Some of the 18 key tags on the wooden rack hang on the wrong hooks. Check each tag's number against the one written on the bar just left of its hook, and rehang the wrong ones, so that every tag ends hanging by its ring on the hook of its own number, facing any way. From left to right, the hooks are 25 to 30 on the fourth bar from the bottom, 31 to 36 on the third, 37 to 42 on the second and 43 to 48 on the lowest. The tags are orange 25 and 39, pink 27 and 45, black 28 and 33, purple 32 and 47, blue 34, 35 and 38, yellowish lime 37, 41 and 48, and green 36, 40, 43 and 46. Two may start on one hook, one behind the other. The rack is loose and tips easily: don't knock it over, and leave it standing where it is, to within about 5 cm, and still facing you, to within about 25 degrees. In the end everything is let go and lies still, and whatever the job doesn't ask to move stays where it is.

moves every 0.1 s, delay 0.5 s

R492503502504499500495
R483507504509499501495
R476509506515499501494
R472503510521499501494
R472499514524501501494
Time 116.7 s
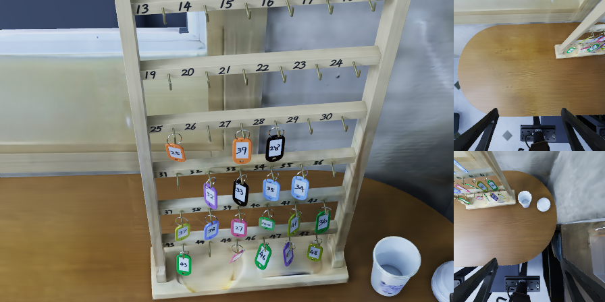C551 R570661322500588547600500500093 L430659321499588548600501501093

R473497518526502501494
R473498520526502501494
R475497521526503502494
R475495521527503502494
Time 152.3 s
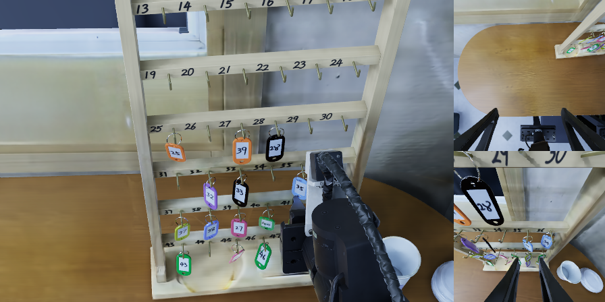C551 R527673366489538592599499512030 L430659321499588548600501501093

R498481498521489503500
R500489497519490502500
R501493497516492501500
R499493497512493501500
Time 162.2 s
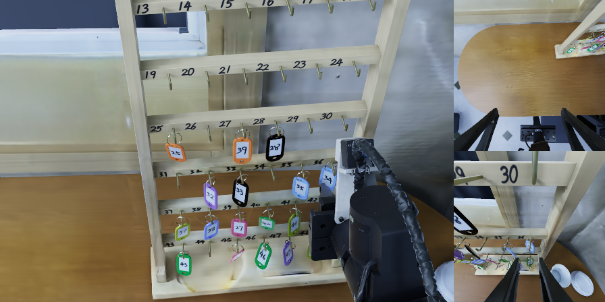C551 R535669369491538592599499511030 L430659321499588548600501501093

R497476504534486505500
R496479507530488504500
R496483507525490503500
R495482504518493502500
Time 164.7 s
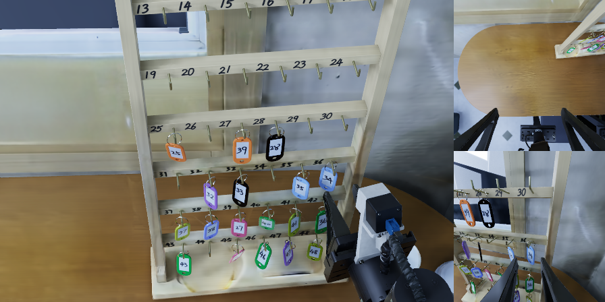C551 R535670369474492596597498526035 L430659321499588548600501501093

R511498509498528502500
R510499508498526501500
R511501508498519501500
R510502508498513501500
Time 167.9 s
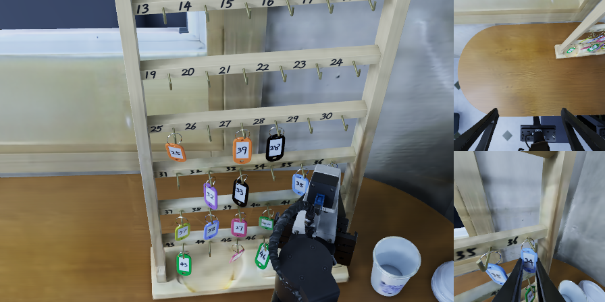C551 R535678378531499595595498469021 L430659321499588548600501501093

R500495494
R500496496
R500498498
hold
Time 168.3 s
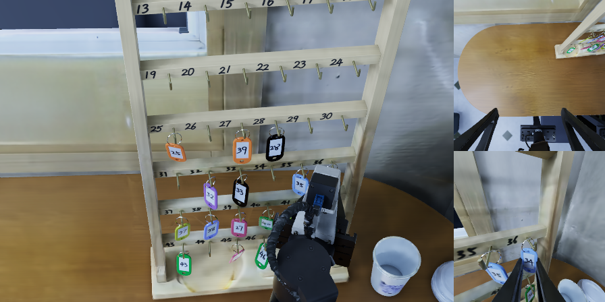C551 R535678378531499595595498469021 L430659321499588548600501501093

hold
hold
hold
hold
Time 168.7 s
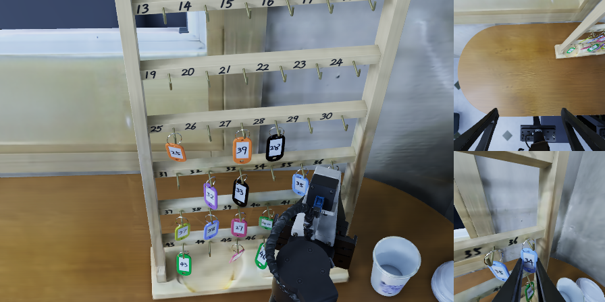C551 R534676376532499595595498468021 L430659321499588548600501501093

R500500500500500500514
R500500500500500500514
R500500501500500500509
hold
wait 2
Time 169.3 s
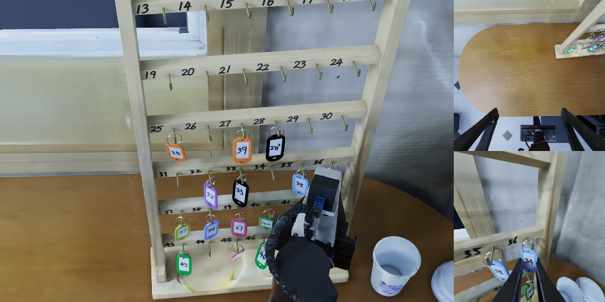C551 R534676376532499595595499468023 L430659321499588548600501501093

R498500495
R497500490
R495500484
R495496481
R498493482502497500500
R502492484503493500500
R505489489504486500500
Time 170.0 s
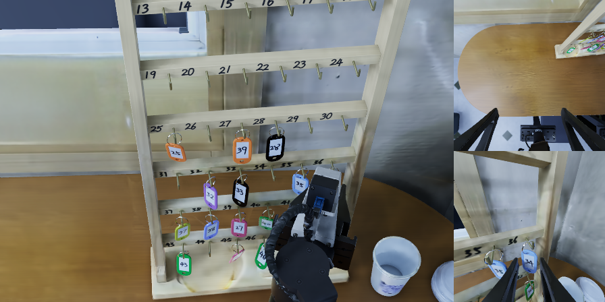C551 R534677376532500595595498468033 L430659321499588548600501501093

R503485494506479500500
R503482498507475500500
R499482500507472500500
R494482501507470499500
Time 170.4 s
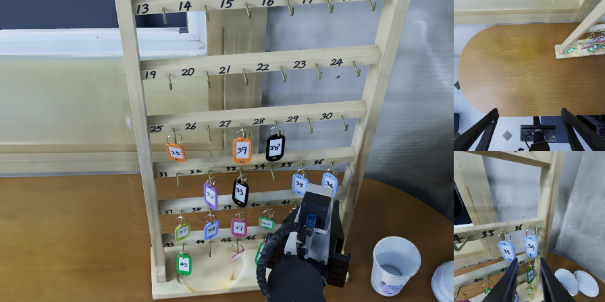C551 R532678370530501595595497470033 L430659321499588548600501501093

R492483500507468499500
R491483500507467499500
R491483499507467498500
R489483500506473499500
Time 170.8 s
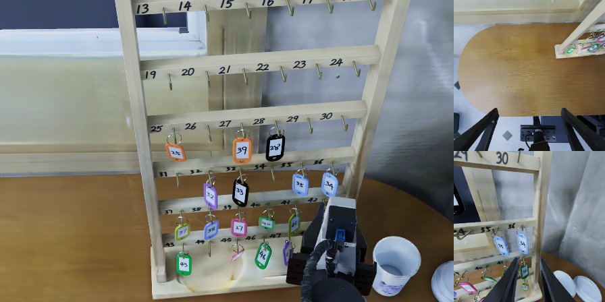C551 R536677367516500599599498484033 L430659321499588548600501501093

R488483500506478499500
R488483500505485500500
R489483501505490500500
R492485502505494500500
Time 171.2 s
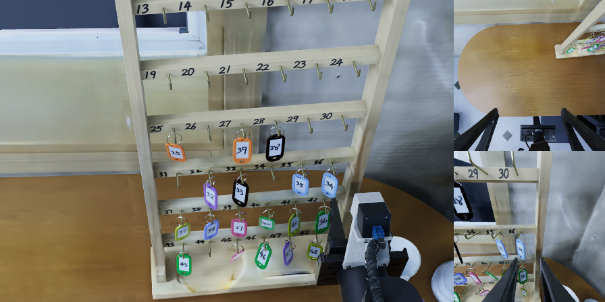C551 R539674368491496600600498509033 L430659321499588548600501501093

R497487502504497500500
R498488502504498500500
R499488503504498500500
R500489503504498500500
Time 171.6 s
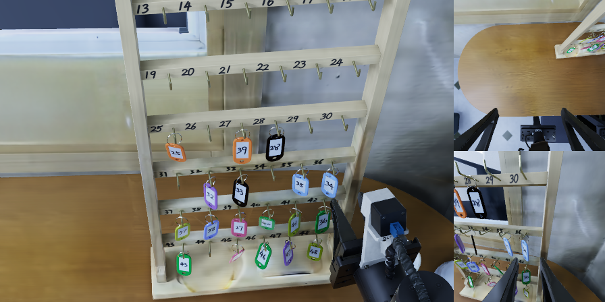C551 R538673368473495596596498527033 L430659321499588548600501501093

R501492502503499500500
R501497501
hold
R500502501
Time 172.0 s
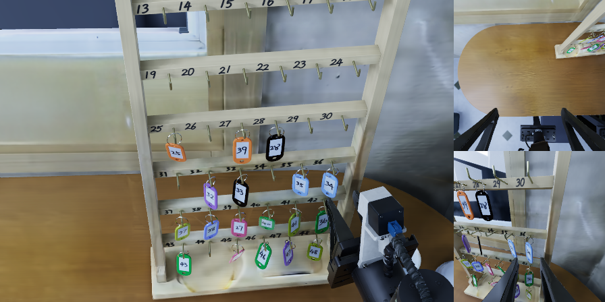C551 R537672368470494595596498530033 L430659321499588548600501501093

R500503501
R500503501
R500503501
R500502500
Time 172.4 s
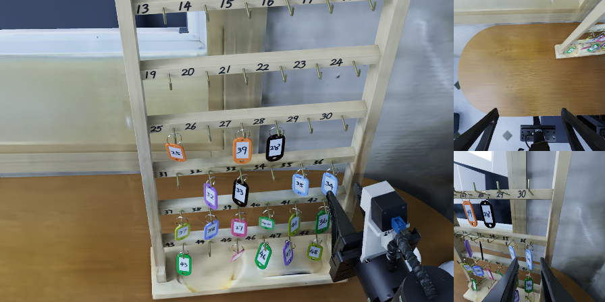C551 R537669369469491595595497531033 L430659321499588548600501501093

hold
hold
hold
R497499503
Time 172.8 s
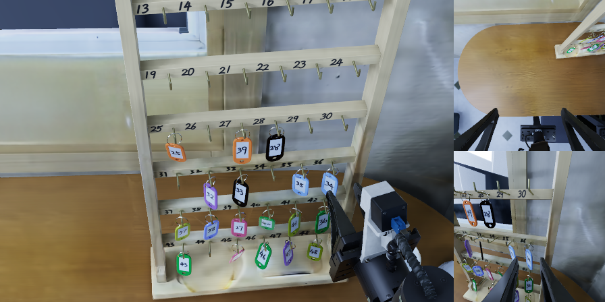C551 R537669369469491595595497531033 L430659321499588548600501501093

R494496505
R493496510
R493498512
R494503514
R495506514
R496506513
R496506511
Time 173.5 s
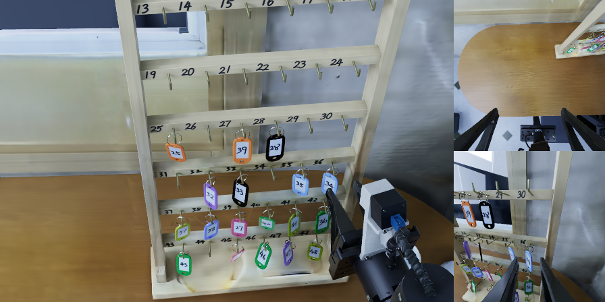C551 R536668370469490595595497531033 L430659321499588548600501501093

R497506508
R497505506
R498505504
R498504503
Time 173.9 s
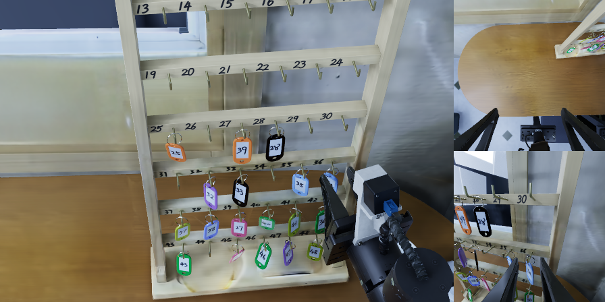C551 R534667374468489594595497531033 L430659321499588548600501501093

R499505502497500500495
R499506502497500500495
R499506502497500500494
R498506502498500500494
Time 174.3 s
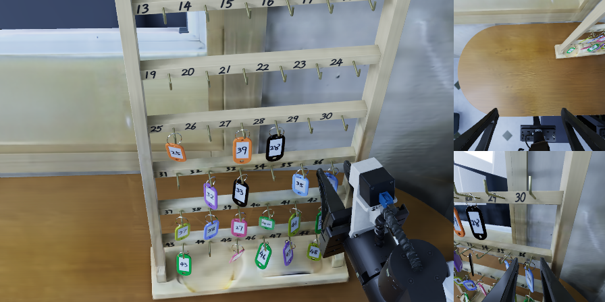C551 R534667376468489594595497531033 L430659321499588548600501501093

R499505502498500500494
R499503501499500500494
R499501500499500500494
R499499500500500500494
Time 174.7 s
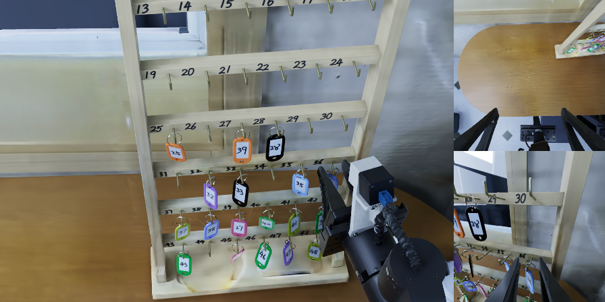C551 R534667376468489594595497531029 L430659321499588548600501501093

R499499500500500500494
R500499500500501500494
R500499500500501500495
R501499499500500500495
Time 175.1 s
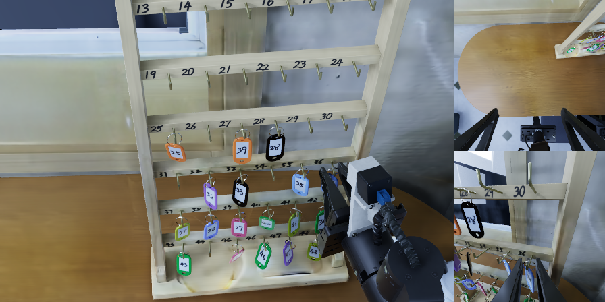C551 R534669377468491594595497531020 L430659321499588548600501501093

R500498499497500500507
R500497498493500499500
R500497497488500498500
R500497494484500498500
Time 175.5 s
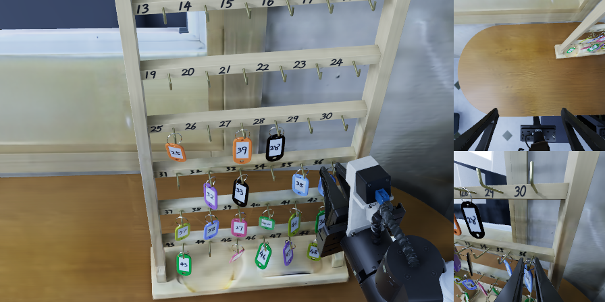C551 R533668377469492595595497531018 L430659321499588548600501501093

R500497493481500498500
R499499493480500498500
R500503493478500497500
R500506492477500497500
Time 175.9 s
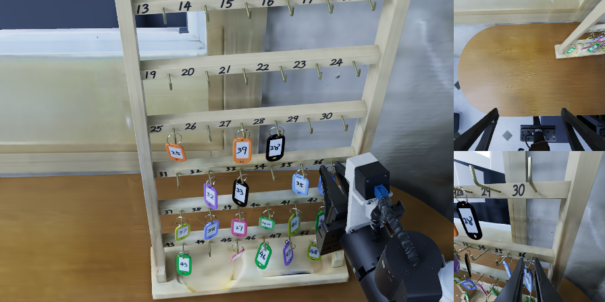C551 R533669377469495595595498531018 L430659321499588548600501501093

R500506492479500498500
R500505491482500498500
R500505491488500499500
R500504492493500500500
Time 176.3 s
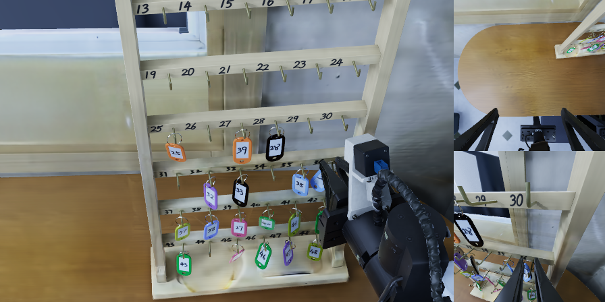C551 R533666377469511594595501531018 L430659321499588548600501501093

R501503493496500500500
R500498495
R500496496
R500496496
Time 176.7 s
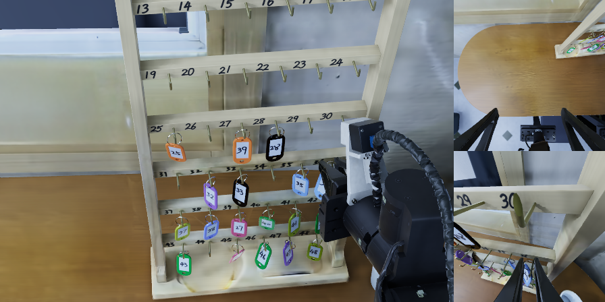C551 R533667377469529591595505531018 L430659321499588548600501501093

R499496497
R499496498
R499497499
R499497500
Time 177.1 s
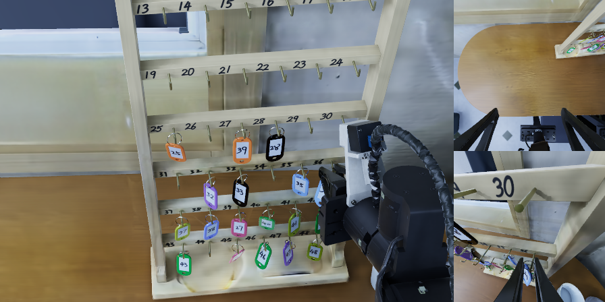C551 R533668376470534589595506530018 L430659321499588548600501501093

R500497500
R500497501
R500497501
R500498501
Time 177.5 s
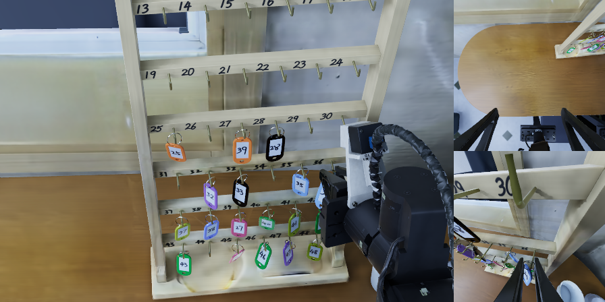C551 R533668375470535589595506530018 L430659321499588548600501501093

R500498501
R500498501
R500498501
R500498501
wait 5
R503500499
R505499498500501500500
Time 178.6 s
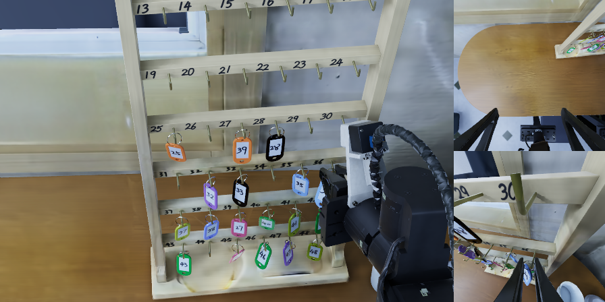C551 R533668375470534589595506530018 L430659321499588548600501501093

R505497498
R504496497501501500500
R504497498
R503497498
R503494498501501500500
R503492498
R504490498502501500500
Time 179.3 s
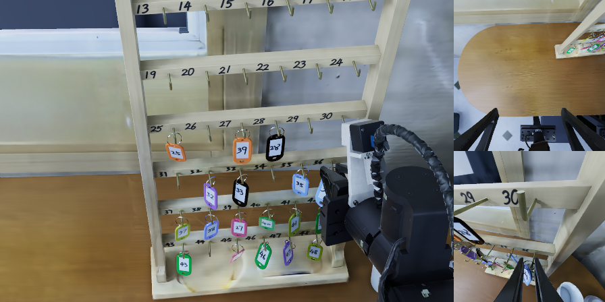C551 R533666375470533590595506530018 L430659321499588548600501501093

R504488498503501501500
R503486498504501501500
R503484499504501501500
R503487498503501501500
R503490498
R504490495502500501500
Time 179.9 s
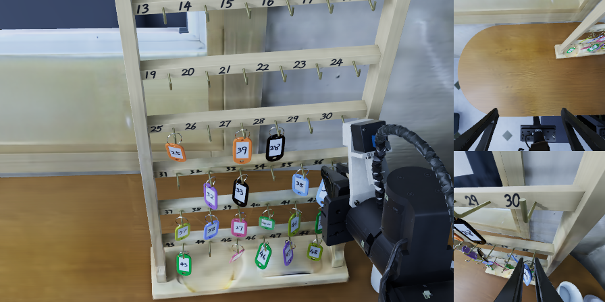C551 R533666374470532590595506530018 L430659321499588548600501501093

R504490492
R501493488
R496498485
R490505484497500500500
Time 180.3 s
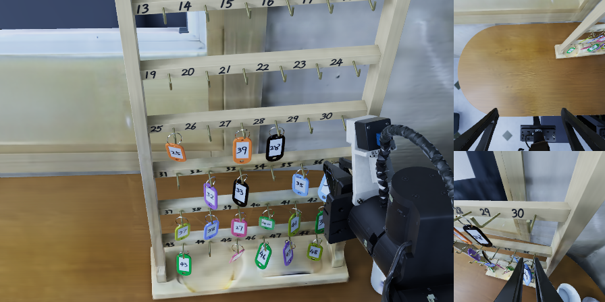C551 R533662373470529591595505530018 L430659321499588548600501501093

R482512484494500500500
R477517488492500499500
R475520491491502499500
R486520495491503499500
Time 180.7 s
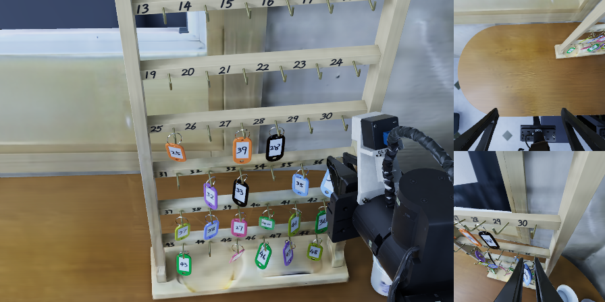C551 R534656371470524592595504530018 L430659321499588548600501501093

R488518500492503499500
R490516504493504499500
R487514506493503499500
R489515506494502499500
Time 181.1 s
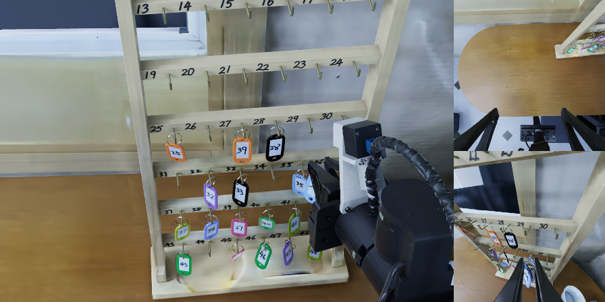C551 R526654366467523591594505533018 L430659321499588548600501501093

R494517508494503498500
R496518509494503498500
R494518510494502498500
R493517510494502498500
